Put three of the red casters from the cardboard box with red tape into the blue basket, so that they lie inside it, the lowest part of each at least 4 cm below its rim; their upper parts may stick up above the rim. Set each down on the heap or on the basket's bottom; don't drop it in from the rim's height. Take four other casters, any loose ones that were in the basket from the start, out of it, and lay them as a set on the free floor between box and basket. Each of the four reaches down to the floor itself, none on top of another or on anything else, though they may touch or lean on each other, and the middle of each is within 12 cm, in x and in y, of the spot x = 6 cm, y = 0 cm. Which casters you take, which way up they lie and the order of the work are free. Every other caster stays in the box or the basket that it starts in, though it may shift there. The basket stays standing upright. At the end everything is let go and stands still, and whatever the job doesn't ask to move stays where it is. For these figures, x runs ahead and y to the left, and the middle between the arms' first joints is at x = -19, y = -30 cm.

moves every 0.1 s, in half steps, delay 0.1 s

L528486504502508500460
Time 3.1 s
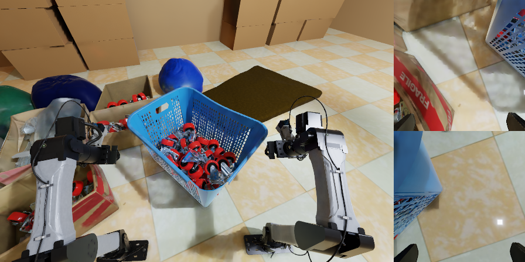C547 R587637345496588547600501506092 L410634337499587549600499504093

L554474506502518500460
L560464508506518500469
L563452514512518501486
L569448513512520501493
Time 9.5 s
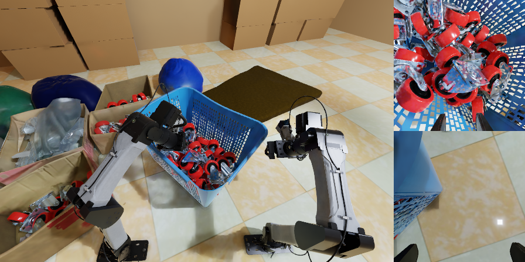C547 R587637345496588547600501506092 L486629346536586537593469480032

L512522499468456476500
L512524501468456476500
L512526501468456476500
L512526503468456476500
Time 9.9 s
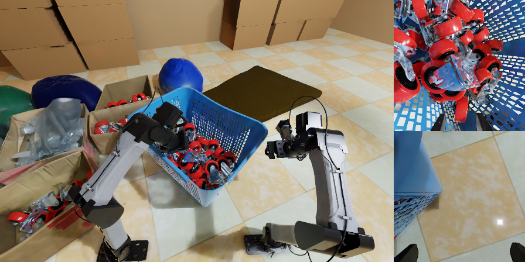C547 R587637345496588547600501506092 L488631345539586533590457504032

L510526503468456476500
L510526503468454476500
L508526503466454476500
L512532507468454476500
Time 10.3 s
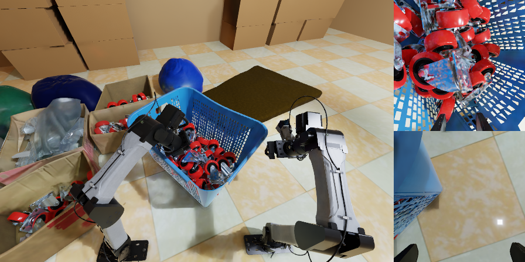C547 R587637345496588547600501506092 L491635345542586529582450528032

L517538509468456476500
L510530505475466482500
L508526503483478489500
L508524505490486493500
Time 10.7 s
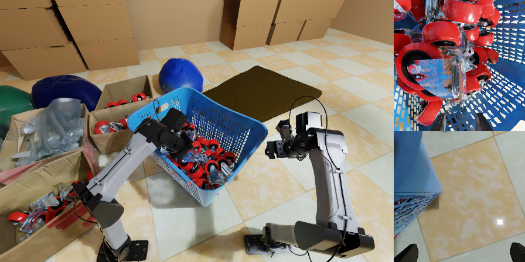C547 R587637345496588547600501506092 L494640347545585527570448548032

L508526505494492496500
L506526504494494498500
L504522502
L506518502
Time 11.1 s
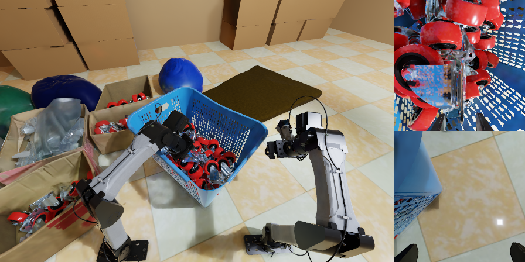C547 R587637345496588547600501506092 L495644349546585527567447552032

L506520500
L508522501
L508526501
L506522500
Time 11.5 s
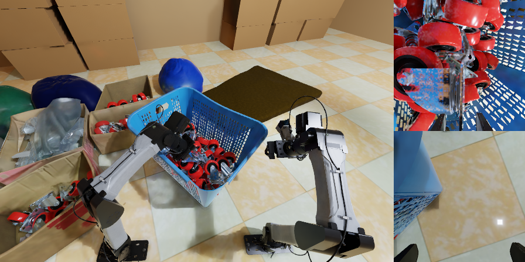C547 R587637345496588547600501506092 L496646349546584527566447553032

L502516498
L502514498
L502514498
L502514498
L502514498
L502514498
L502514498
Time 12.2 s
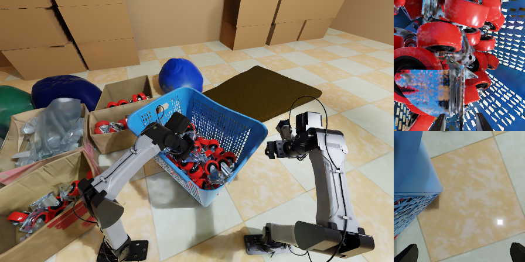C547 R587637345496588547600501506092 L497646349546585527566447553032

L502510498
L502506498
L500504500
hold
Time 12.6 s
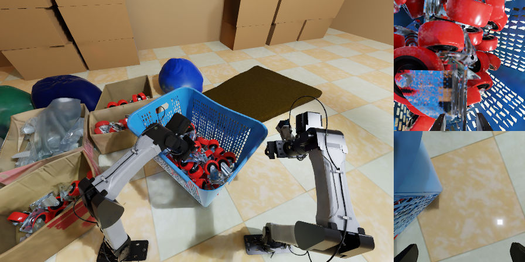C547 R587637345496588547600501506092 L497647349546585526566448554032

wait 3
L500502500500500500468
L500502500500500500468
L500502500500500500491
L494506494
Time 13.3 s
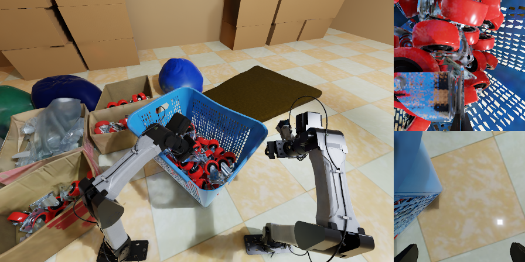C547 R587637345496588547600501506092 L498647350547584527565446553004

L494506494
L494506494
L494506494
L494506494
L494486494500500500497
L496466494502502498497
L498434496509502493497
L498404494513502489497
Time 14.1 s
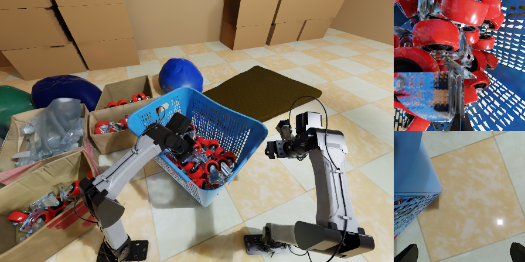C547 R587637345496588547600501506092 L498647349547584526566447554004

L496376496517502487497
L492358503521498487497
L495364514525498486497
L499380516525498484497
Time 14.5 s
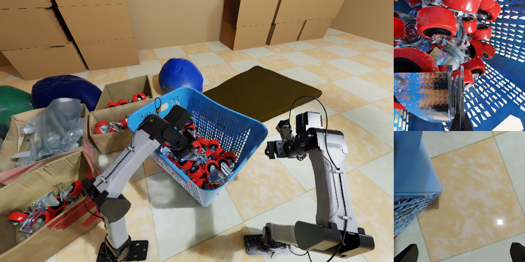C547 R587637345496588547600501506092 L498635346548585523567448554004

L499416514519498487497
L497440514517498489497
L497454512517498489497
L493456508515498489497
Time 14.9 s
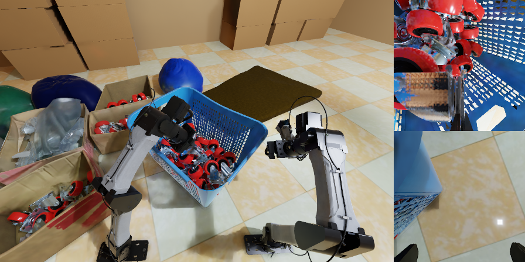C547 R587637345496588547600501506092 L498628347549583526565445552004

L492456505515498491497
L492454505515498489497
L492454505515498489497
L492454505515498489497
L492454505515498489497
L492454505515498489497
L492454505515498489497
L492454505515498491497
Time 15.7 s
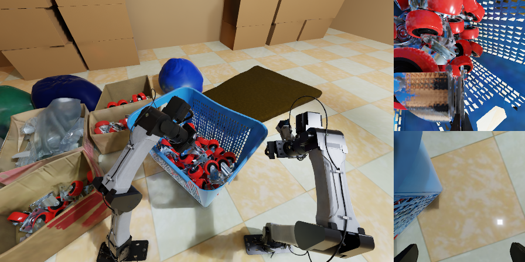C547 R587637345496588547600501506092 L499628347549583526565445552004

L490456503515498491497
L490460501513500493497
L490468499510500495497
L490468499510500495497
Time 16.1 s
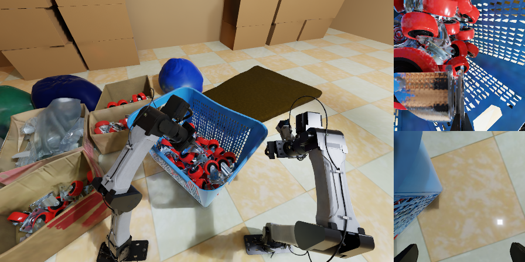C547 R587637345496588547600501506092 L499627348551582528564443551004

L490468499510500495497
L490468499510500495497
L490468497510500495497
L492468497510500495497
L494470496508500495497
L494472496508500495497
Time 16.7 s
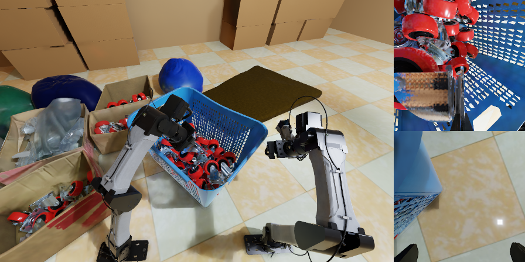C547 R587637345496588547600501506092 L498626348551581528564442551004

L494474496508500495497
L494478496506500496497
L494482496506500496497
L494486498
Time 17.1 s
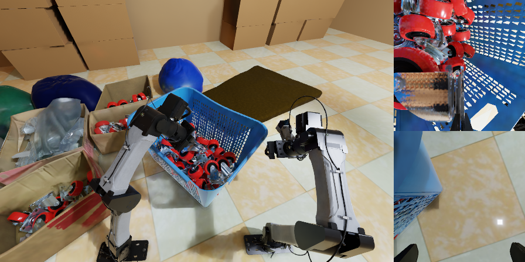C547 R587637345496588547600501506092 L498624348552580530563441550004

L494488496
L494488496
L494490496
L496490498
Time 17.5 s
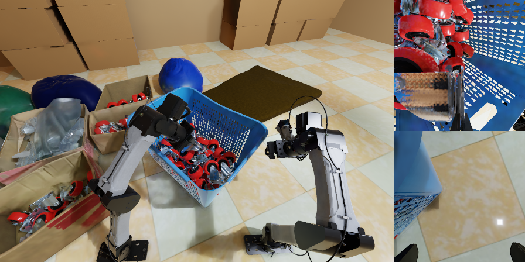C547 R587637345496588547600501506092 L498624348552580531563440549004

L496490498
L483462491512500495497
L469434486525498492497
L450398474539496487497
L436376467547494485497
L425370459549494485497
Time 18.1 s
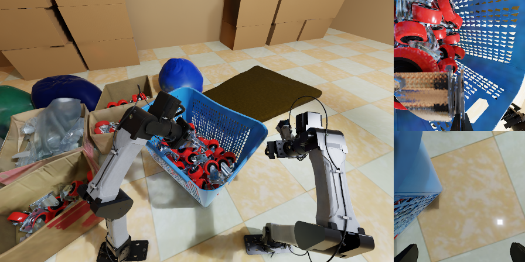C547 R587637345496588547600501506092 L494614346556572540559431542004

L422378463547492487497
L413406460540490495497
L407426457536490501497
L409460460524490506497
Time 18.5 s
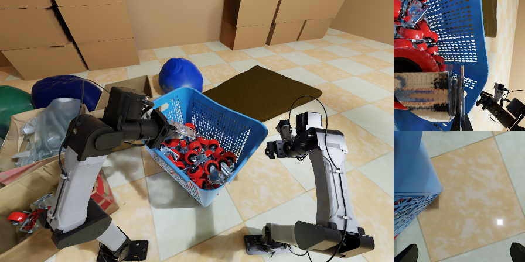C547 R587637345496588547600501506092 L481594338560555559550418526004

L416482464515492509497
L424504467509492513497
L455512481503498512497
L459524481499498514497
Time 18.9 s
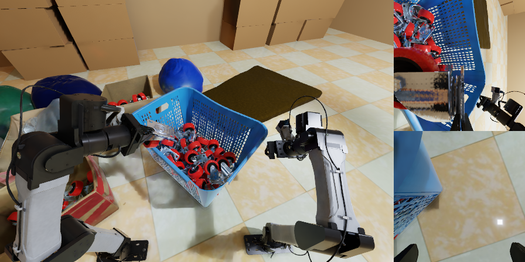C547 R587637345496588547600501506092 L465589331554550568550416522004

L453534481495498516497
L442544474493496518497
L459530479497500512497
L465534480495502512497
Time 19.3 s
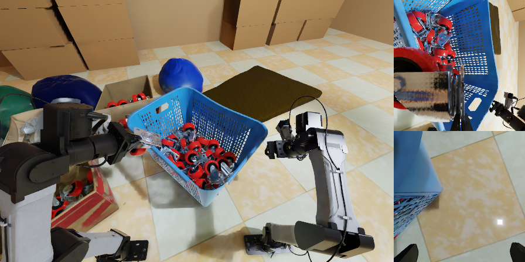C547 R587637345496588547600501506092 L455594326545556569554421528004

L465550482489502513497
L457566481485500517497
L473550490489502513497
L478554496487504513497
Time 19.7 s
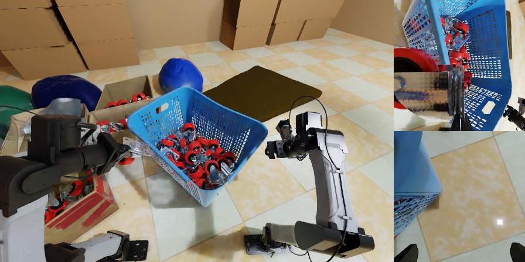C547 R587637345496588547600501506092 L446600322538562568557426535004

L480568505483504513497
L471586508479502517497
L483566507483504513497
L485562511485506511497
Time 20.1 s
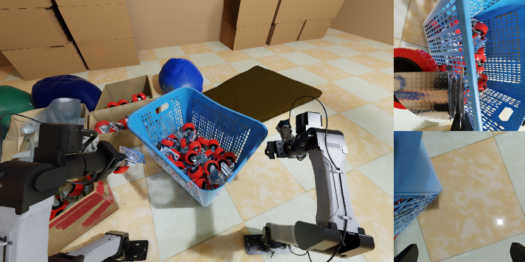C547 R587637345496588547600501506092 L441611321532571563561434544004

L485570515483506511497
L481584519481504513497
L489564519485504509497
L487566519485504509497
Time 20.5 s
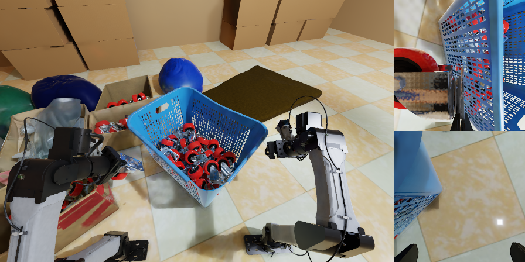C547 R587637345496588547600501506092 L437622321528578556564441550004

L481572519485502511497
L479588521481500513497
L483568515483502511497
L481568515485502511497
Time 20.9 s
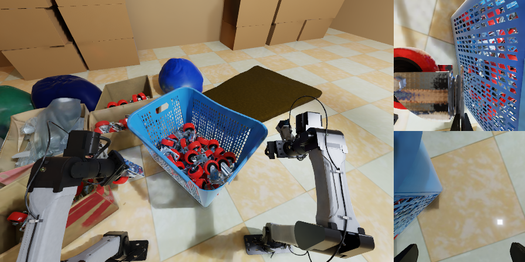C547 R587637345496588547600501506092 L435633323525583549566448554004

L479574517485500511497
L477592518481500513497
L481572511483500511497
L479572511483500509497
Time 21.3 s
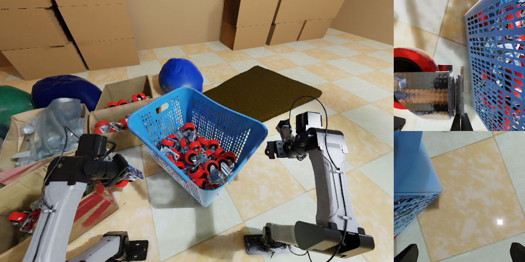C547 R587637345496588547600501506092 L432644325521588543567455558004

L477580512483500509497
L475598512481500511497
L481578507481502511497
L482578505481502509497
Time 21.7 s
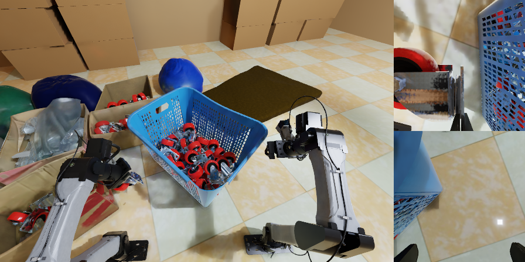C547 R587637345496588547600501506092 L430655326518591538568460561004

L481584507483500509497
L478600504481500511497
L482582499481500509497
L484580495483500507497
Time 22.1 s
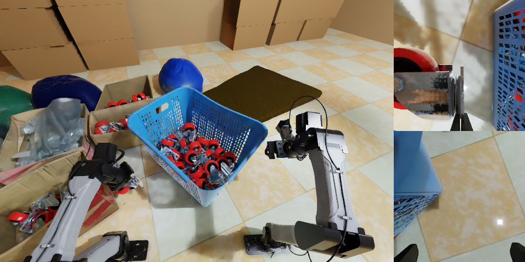C547 R587637345496588547600501506092 L428666328515593534569466563004

L488578497488500505497
L490580493488500505497
L493572489486500505497
L493554491488502505497
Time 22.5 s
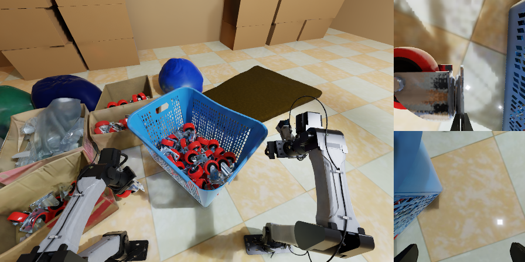C547 R587637345496588547600501506092 L427676328514594531569468564004

L492548493490502503497
L494546494492502503497
L495546492490500503497
L497542490490500503497
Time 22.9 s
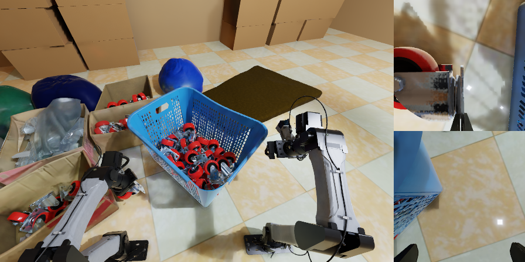C547 R587637345496588547600501506092 L426681328514594531570469564004

L497540490490500503497
L497540492490500503497
L497540490490500503497
L497538490490500503497
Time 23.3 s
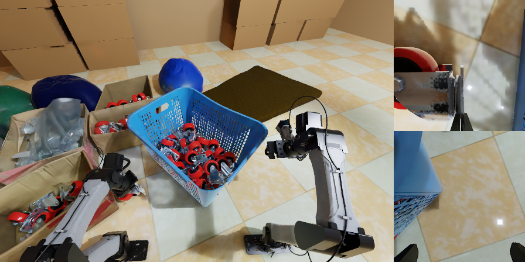C547 R587637345496588547600501506092 L426684328514594530570469565004

L497530490490500503497
L497526492490500503497
L497522492492500503497
L497522492492500503497
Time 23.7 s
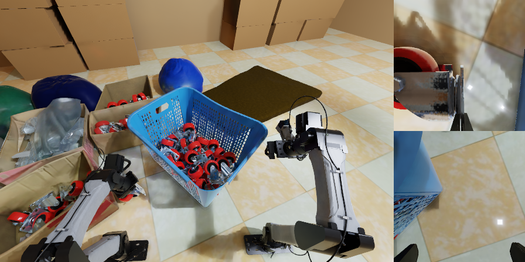C547 R587637345496588547600501506092 L426686328514595530570470565004

L497522492492500503497
L497522492492500503497
L497520492492500501497
L497518492492500501497
L498510496
L498508498
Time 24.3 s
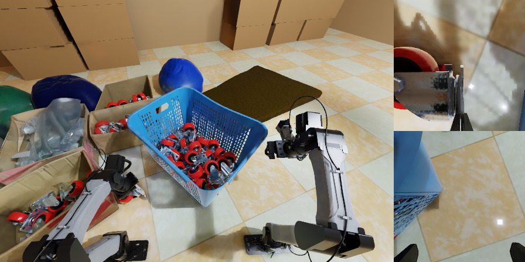C547 R587637345496588547600501506092 L426688327513595528570471566004

L498508498
L498506498
L498506498
L498506498
L498506498
L498506498
L498506498
L498506498
L498506498
L498506498
L500504498498500500540
L500500500500500500540
L502498500502500498538
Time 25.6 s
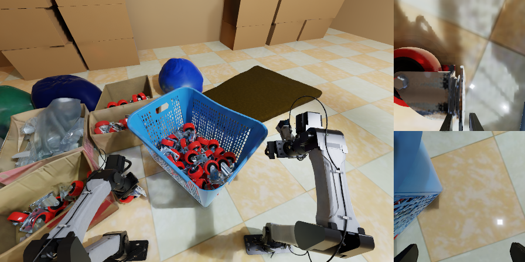C547 R587637345496588547600501506092 L426688327512596527570472566030

L502496500502500498515
L501470492502500498507
L497442484
L497398486506508498500
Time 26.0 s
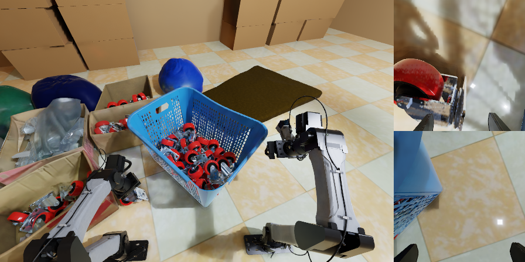C547 R587637345496588547600501506092 L425687325512596525570474566056

L500366498516516499500
L509364511520530499500
L519372515522542500500
L527386518522548500500
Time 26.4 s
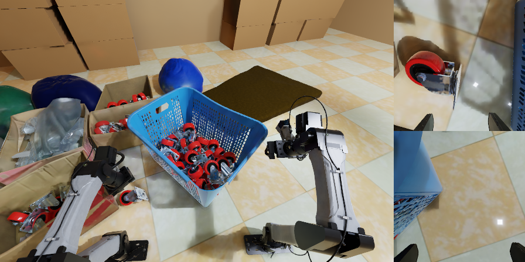C547 R587637345496588547600501506092 L424668325512595527576473559056

L533400518520552499500
L539410519518554497500
L543414517518554497500
L549418517520556497500
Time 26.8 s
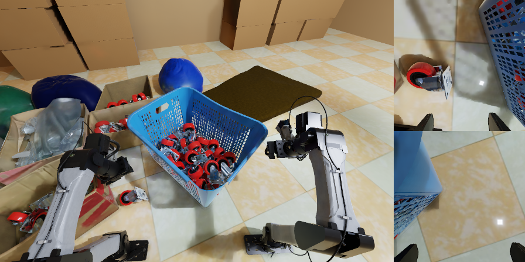C547 R587637345496588547600501506092 L426652329516593533588471538056

L553420516522556496500
L553424514522554496500
L555428510522554496500
L560432508522554496500
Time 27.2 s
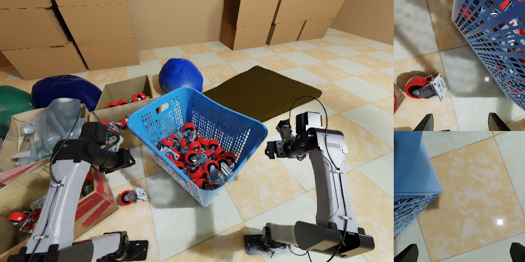C547 R587637345496588547600501506092 L431640333523590538595470512056

L562434508522556496500
L566438507522554496500
L566440507523554494500
L568444503523554494500
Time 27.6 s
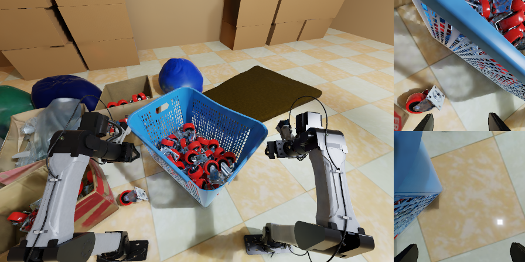C547 R587637345496588547600501506092 L438631337532586541595472485056

L570446503523554492500
L574450503523554492500
L578452503521554491500
L580460508519556491500
